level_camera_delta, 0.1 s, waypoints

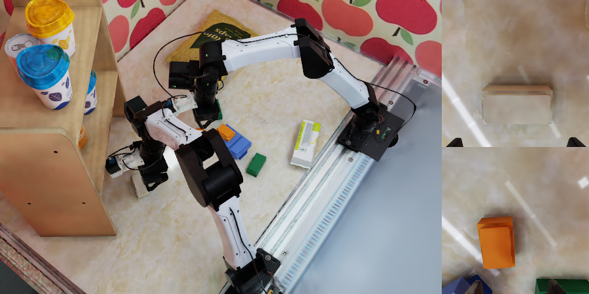R -51 1105 790, -13 99 -2, -26 -1 97, 51. L -196 1116 610, -25 96 -14, -39 3 92, 82. Camera 1170, 0 85 53, 100 -1 0

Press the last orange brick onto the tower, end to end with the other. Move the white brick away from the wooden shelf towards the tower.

R500502489499496498499 L492494499500498503501
